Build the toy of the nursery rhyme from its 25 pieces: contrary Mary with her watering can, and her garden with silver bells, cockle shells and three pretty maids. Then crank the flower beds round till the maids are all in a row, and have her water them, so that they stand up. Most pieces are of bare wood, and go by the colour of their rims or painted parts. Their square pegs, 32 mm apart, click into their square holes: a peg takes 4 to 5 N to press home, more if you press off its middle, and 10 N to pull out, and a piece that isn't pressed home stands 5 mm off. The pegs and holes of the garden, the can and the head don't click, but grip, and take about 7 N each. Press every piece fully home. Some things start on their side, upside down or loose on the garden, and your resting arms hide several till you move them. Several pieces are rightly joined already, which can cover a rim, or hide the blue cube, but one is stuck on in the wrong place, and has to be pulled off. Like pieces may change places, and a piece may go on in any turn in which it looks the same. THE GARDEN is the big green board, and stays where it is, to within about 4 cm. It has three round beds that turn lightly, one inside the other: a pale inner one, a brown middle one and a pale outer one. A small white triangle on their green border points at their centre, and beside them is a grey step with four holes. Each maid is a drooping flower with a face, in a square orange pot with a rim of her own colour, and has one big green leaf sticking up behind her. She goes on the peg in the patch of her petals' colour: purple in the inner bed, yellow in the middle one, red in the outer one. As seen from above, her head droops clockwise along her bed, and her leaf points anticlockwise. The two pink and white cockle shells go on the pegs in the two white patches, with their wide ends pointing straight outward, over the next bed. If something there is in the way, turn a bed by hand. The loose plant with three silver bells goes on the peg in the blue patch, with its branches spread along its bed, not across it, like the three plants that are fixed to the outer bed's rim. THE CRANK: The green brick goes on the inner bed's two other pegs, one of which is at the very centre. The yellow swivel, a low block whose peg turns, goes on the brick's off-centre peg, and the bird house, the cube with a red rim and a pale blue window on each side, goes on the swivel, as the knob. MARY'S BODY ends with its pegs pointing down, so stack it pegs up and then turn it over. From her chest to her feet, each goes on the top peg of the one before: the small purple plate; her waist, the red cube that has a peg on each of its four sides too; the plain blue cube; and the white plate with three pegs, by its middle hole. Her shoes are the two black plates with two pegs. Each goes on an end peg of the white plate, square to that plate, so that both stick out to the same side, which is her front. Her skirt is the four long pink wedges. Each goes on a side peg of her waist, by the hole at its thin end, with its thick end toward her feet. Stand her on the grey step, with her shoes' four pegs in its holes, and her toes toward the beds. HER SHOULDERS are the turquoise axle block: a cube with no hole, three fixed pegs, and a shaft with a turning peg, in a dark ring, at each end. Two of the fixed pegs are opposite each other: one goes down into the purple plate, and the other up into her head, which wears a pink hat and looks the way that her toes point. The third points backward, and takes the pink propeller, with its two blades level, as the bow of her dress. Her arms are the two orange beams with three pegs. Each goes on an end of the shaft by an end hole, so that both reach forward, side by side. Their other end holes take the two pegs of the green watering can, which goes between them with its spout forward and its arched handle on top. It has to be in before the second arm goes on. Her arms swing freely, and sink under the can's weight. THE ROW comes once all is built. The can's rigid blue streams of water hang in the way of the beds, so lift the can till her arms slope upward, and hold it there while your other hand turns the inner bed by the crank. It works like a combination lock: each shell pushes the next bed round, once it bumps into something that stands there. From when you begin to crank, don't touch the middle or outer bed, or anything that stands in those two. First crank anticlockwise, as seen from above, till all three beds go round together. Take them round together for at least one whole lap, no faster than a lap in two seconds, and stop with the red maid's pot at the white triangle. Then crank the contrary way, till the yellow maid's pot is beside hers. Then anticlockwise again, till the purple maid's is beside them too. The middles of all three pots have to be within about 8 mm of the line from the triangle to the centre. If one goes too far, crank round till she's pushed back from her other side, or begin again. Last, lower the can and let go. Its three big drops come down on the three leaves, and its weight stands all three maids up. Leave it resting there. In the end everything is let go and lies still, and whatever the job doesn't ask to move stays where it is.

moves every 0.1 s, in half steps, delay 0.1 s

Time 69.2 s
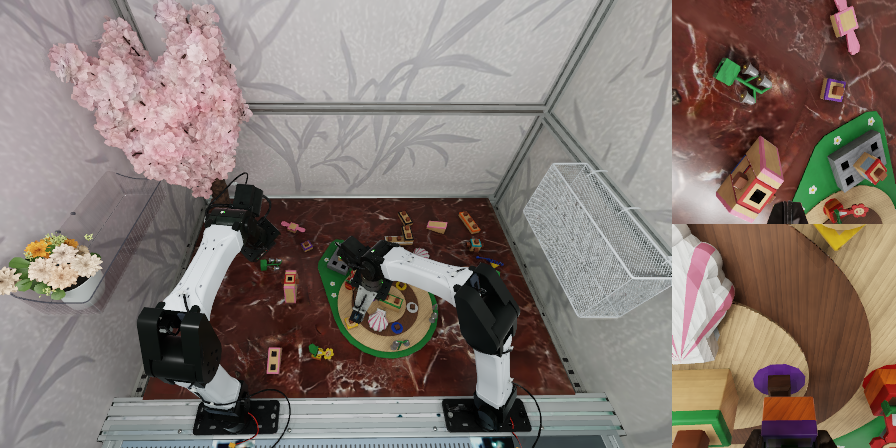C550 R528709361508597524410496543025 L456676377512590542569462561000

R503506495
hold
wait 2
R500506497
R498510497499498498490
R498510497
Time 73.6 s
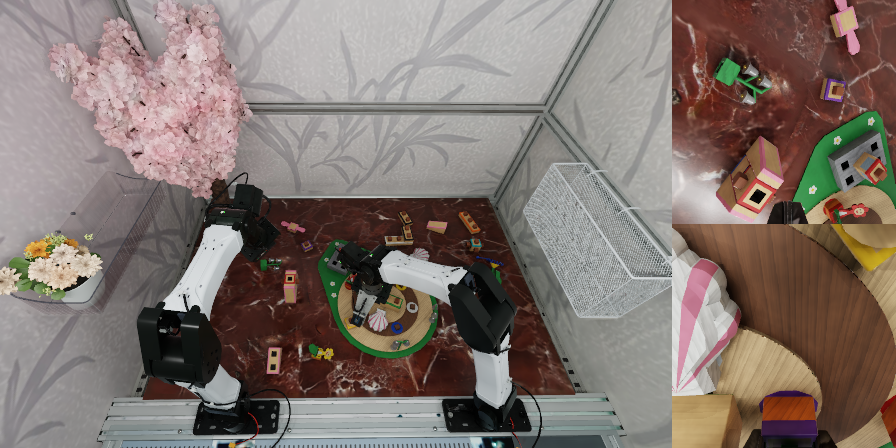C550 R529713361510597524410498543025 L456676377512590542569462561000

R522570444467500488490
R522570444467500488490
R516550459477500490490
R511532471485500494490
R506518482489500496490
R501504492496500498490
R501504492
R501504492
R501504492
R501504492
R501504492
R501504492
R501504492
R501504492
R501504492
R501504492
R499502496498500501514
R500502500501500502510
R498478494501500502509
R493448491
R490420485
R488398481
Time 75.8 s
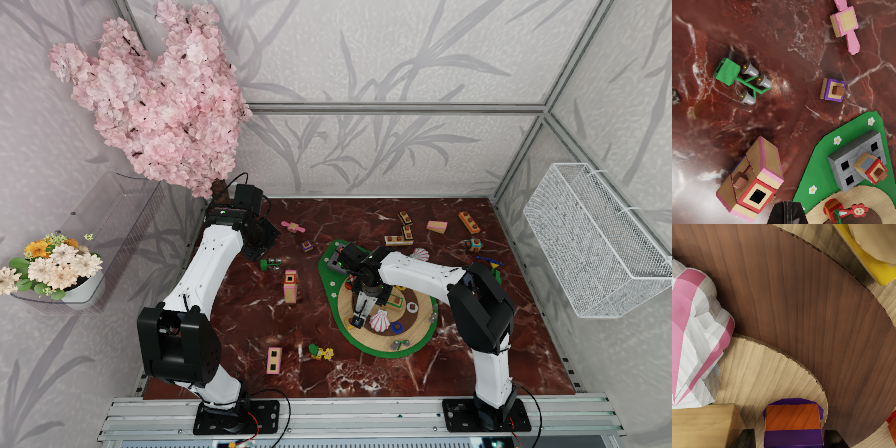C550 R529712359511597522410501543035 L456676377512590542569462561000

R479372473505508509508
R475354461505514513508
R457352442506536523514
R445362426501556530510
R439394419496574534505
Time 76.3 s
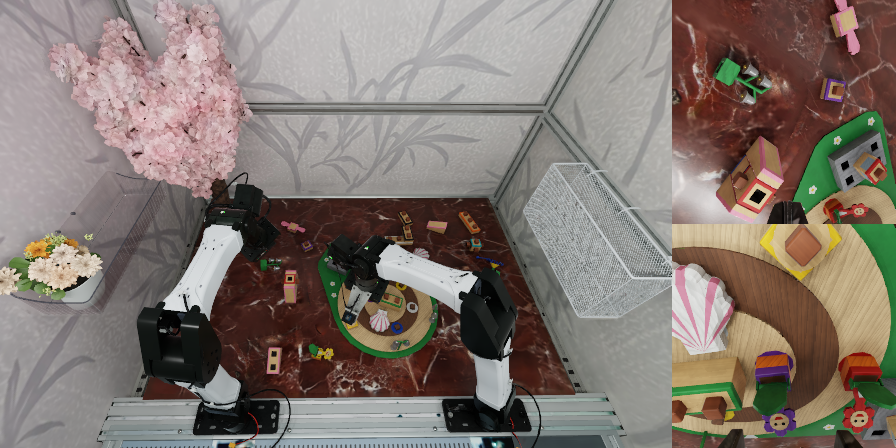C550 R520695353507597523415493552051 L456676377512590542569462561000

R439420416490584533500
R441450419486590531500
R440470423484592528500
R436488425481594525500
R434492425480596523500
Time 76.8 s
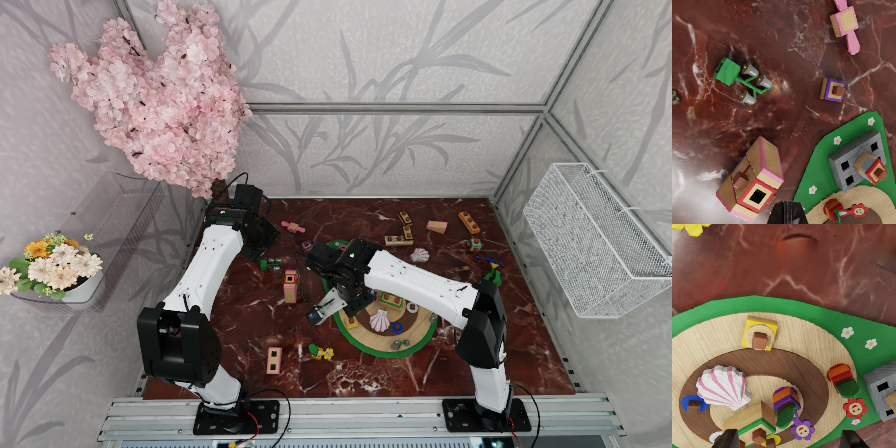C550 R506689337500599515455487588052 L456676377512590542569462561000

R431500425482596522500
R431506425480596520500
R432528426481594515500
R432544429481590512500
R441560444485574510500
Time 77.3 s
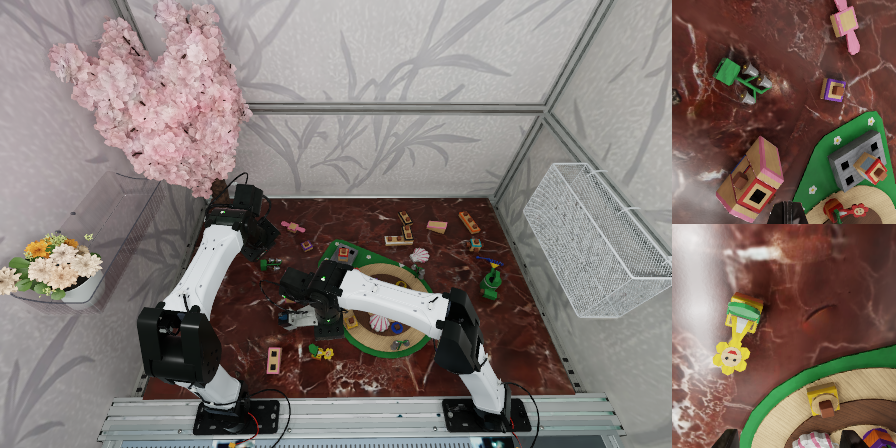C550 R496697324502600505501495600052 L456676377512590542569462561000

R447566458489560509500
R461552477495542509500
R471538489496528508500
R477506500500516510500
R478480504504508512500
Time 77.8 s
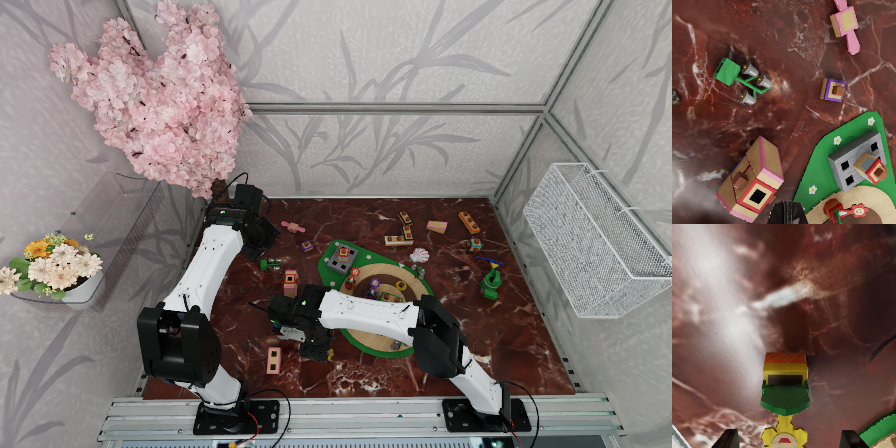C550 R492710318504600499526500597052 L456676377512590542569462561000

R481472505504504512500
R485474504503502510500
R485474504503502510500
R485474504503502510500
R487474503503502510500
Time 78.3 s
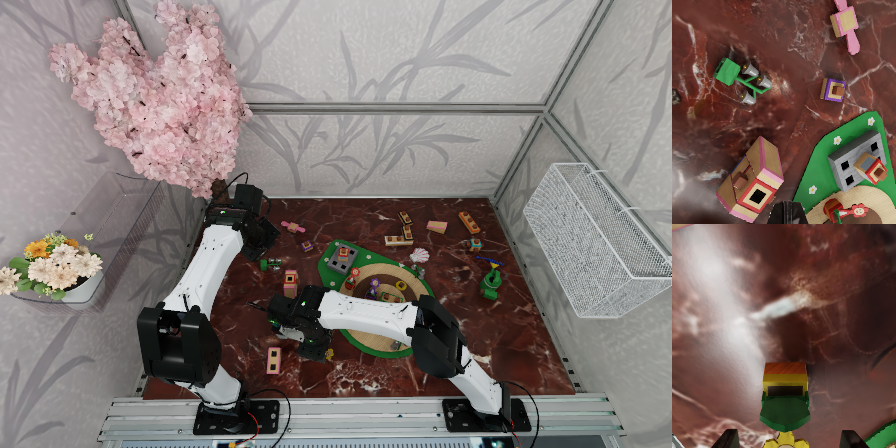C550 R491710319502600500526500596052 L456676377512590542569462561000

R487474503503502508500
R490474503503502508500
R490472503503502508500
R490472503503502508500
R490472503503502508500
R490472503503502508500
R490472503503502508500
R490474503503502508500
R490474503503500508500
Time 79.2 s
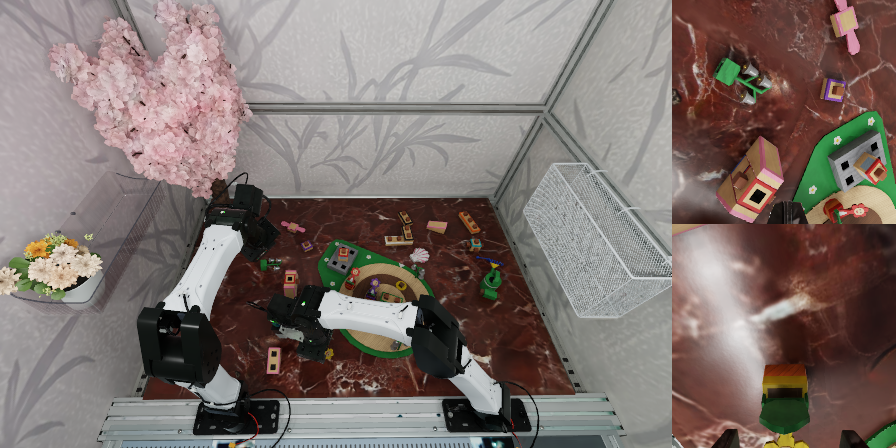C550 R490710319502600500527500596052 L456676377512590542569462561000

R491476502502500506500
R493478501502500506500
R493478501502500506500
R494482499
R494482499
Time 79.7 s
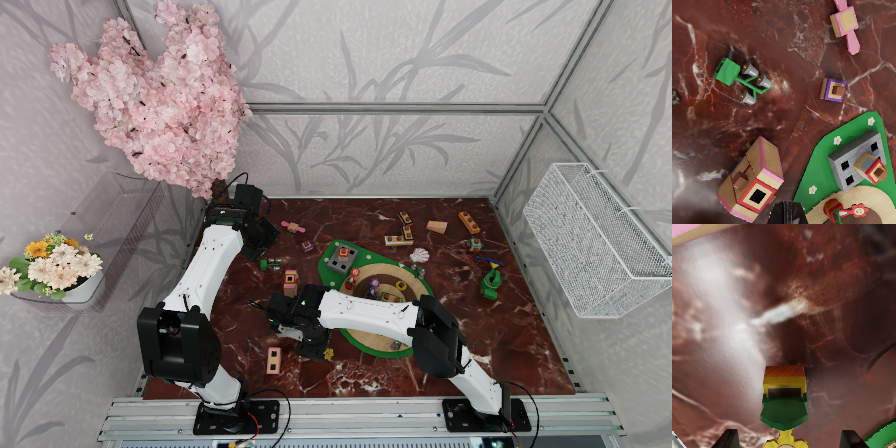C550 R490709319501600500528500596052 L456676377512590542569462561000

R494482499
R494482499
R494482499
R494482499
R496482501
R497484500
R497488500
R500492500
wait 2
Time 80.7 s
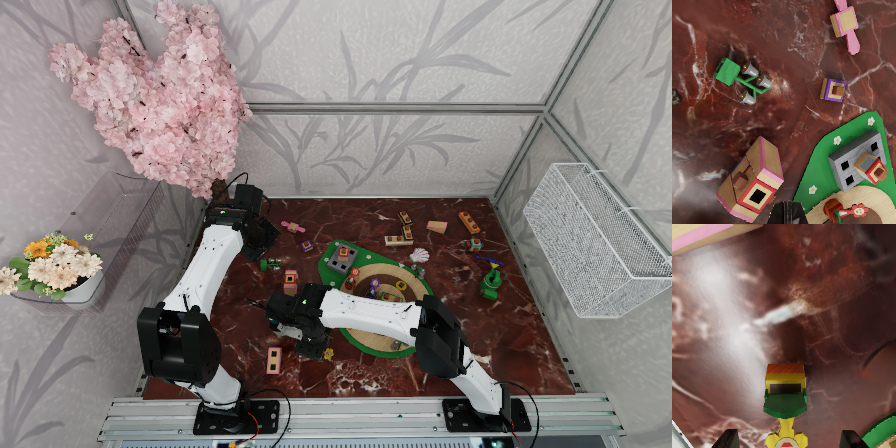C550 R489708319499600501528500596052 L456676377512590542569462561000

R500512497500498500500
R502528496500496500500
R502542496500494500500
R503554495500494497500
R499550498502494499500
R497548500
R498546501
